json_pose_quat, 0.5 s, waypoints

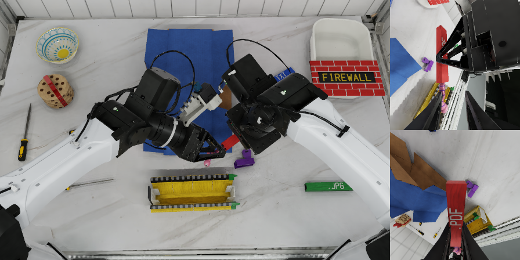R 283 -97 166, 19 14 -97, -78 -58 -23, 19. L 238 -36 187, -14 -83 -53, -59 -36 72, 41. Camera -7 6 846, 40 0 -91, -1 -100 0
{"right": {"position": [0.283, -0.097, 0.166], "rotation": [0.105, -0.888, 0.444, -0.052], "gripper": 0.019}, "left": {"position": [0.238, -0.036, 0.187], "rotation": [0.474, 0.820, -0.308, 0.090], "gripper": 0.041}}

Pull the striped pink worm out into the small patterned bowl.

{"right": {"rotation": [0.106, -0.888, 0.444, -0.052], "gripper": 0.000}, "left": {"position": [0.242, -0.036, 0.165], "rotation": [0.457, 0.837, -0.291, 0.077], "gripper": 0.042}}
